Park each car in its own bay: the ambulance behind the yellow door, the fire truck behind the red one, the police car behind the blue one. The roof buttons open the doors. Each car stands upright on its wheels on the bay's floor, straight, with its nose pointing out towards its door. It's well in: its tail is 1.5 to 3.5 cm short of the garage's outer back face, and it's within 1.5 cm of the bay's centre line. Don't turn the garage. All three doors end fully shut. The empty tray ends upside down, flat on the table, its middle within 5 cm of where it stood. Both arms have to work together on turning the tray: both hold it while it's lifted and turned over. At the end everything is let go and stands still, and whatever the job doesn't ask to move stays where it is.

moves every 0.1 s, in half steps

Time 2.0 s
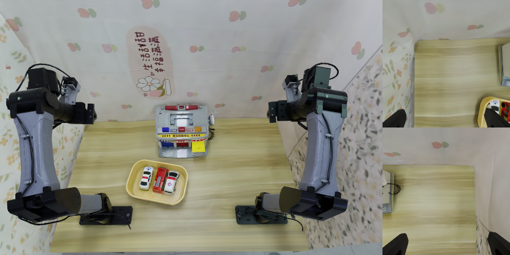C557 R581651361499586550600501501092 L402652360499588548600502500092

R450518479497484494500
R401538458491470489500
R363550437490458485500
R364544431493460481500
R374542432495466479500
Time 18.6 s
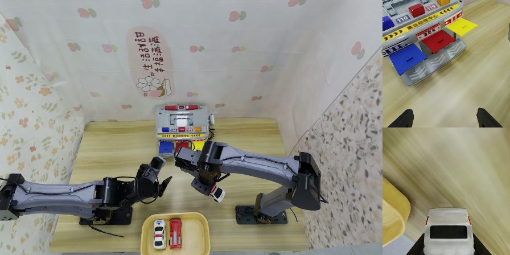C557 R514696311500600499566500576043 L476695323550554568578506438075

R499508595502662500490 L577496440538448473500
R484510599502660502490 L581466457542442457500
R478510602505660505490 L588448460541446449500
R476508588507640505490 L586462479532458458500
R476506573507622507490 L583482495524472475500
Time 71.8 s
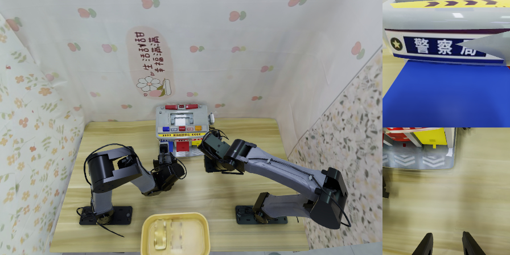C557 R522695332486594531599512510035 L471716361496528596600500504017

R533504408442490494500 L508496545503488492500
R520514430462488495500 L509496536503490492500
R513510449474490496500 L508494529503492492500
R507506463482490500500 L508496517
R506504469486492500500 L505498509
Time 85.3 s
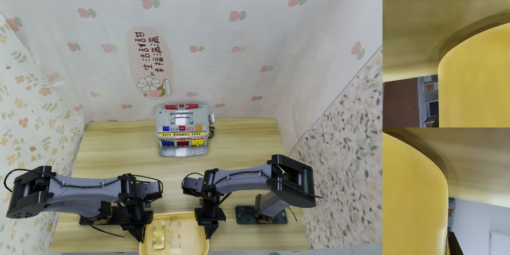C557 R514713266491567427599516502003 L456713265514567427598483503003

R505468523516500498500 L506466527518498502500
R505464535528500500497 L507464539528500502498
R504464545536502501497 L507464549536500501498
R505464553544502500497 L506466557544500500498
R502466561550502501497 L503468563551502499498
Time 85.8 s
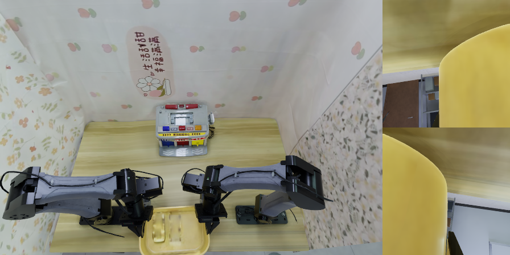C557 R515707271491577437599515505003 L456707270512577438599485500003

R501468567556502502497 L503470569557502500498
R500472571560502502497 L504472575561500500498
R502472573564502503497 L505472579564500501498
R501470579568502503497 L505470581569500499498
R501470583572502504497 L506472586573500500498
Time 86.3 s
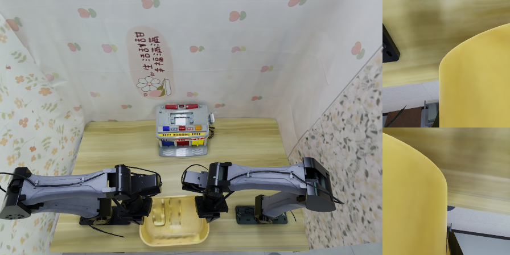C557 R515702281491593464599513509003 L456702280510593464599487495003

R500472587576502504497 L506474590577500500498
R500478591580502505497 L505478594579500499498
R499482597582502507497 L505482598581500499498
R498482601584502507497 L505482600585500500498
R498480603586500508497 L504480602587500500498
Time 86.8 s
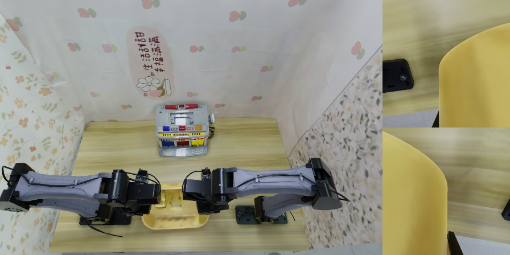C557 R515701292491600502599508513003 L456700291510600502599491490003

R498482603588500506497 L504482603587502500498
R498484603588500508497 L502484605589502500498
R498494603590500506497 L504492603589502500498
R500496603590500506497 L506498602591502500498
R500496601590500504497 L507498600589502500498
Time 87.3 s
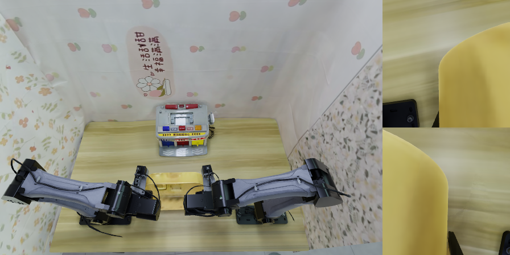C557 R515702304489590542599504516003 L456702304510590543599496486003

R499494599590500504497 L505496600589502502498
R497490594588502504497 L501490595587502502498
R498486591586500504497 L502488591587502502498
R498486585584500503497 L500488585583502501498
R499486581582500503497 L501490581583502501498
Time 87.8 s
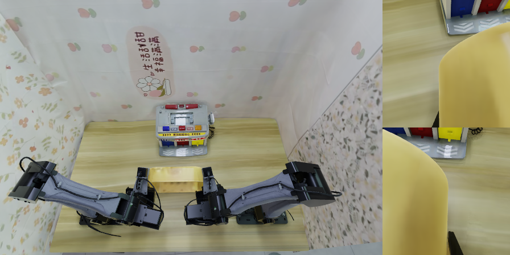C557 R515707315489569571599499516003 L456706315509569572599502485003

R498484574578500503497 L500488575579502501498
R499484568574500502497 L501488569574504502498
R498488558566498501497 L500496559564502501498
R497492550559498498497 L501500549557502500498
R498494542551498499497 L502502541546502500498
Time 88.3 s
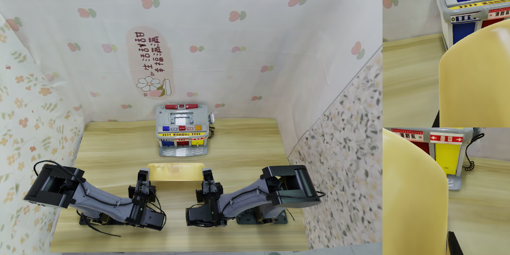C557 R515709326487535593599495515003 L456707326511534594599509485003

R497494534545500498497 L501504536540502501498
R499492524531500496497 L503500525528500502498
R500490514521502497497 L504498515518500502498
R501488508513502496525 L503496508510500501498
R503488506511502495525 L503496506508500503498
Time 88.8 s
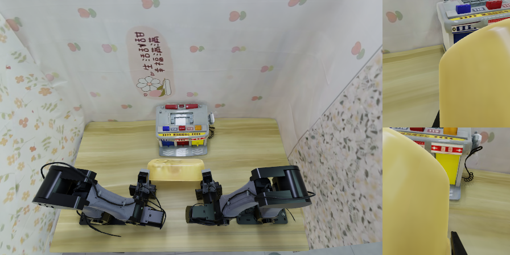C557 R514710329487524596598493516018 L456708329512522597598510486003

R503486508510502497518 L503496506508500503498
R505484509512504498500 L501496506506498503498
R507484507512504500500 L499496506506498503498
R507484507510504499500 L497496504506498503498
R512480489501490478500 L495496503506498503498
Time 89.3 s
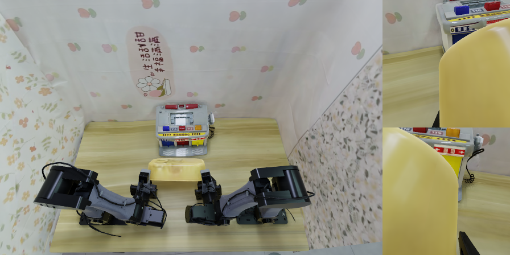C557 R514709329486523596598491516027 L457708330512521597598510486003

R514478470492474455500 L495496503
R517468452479458435500 L498496502
R520470440467448415500 L498496502
R519466436458436405507 L498496500
R513458431451426402507 L500496500
